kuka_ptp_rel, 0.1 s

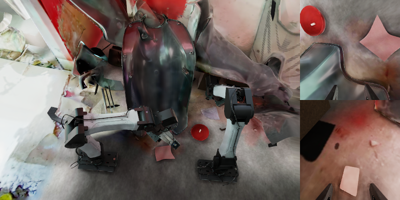R joints 4 121 71 -24 46 71, 419 -403 21, 24 -71 -66, -96 -29 -4, 56. L joints -72 86 71 -52 -2 62, 114 -19 158, 16 -35 -92, -70 62 -35, 40. Camera -198 40 990, 51 2 -86, 8 -100 2

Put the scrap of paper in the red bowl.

R: PTP_REL {A1 0.00, A2 0.09, A3 -0.10, A4 0.13, A5 0.00, A6 -0.01}
R: GRIP(57.1)
L: GRIP(40.0)
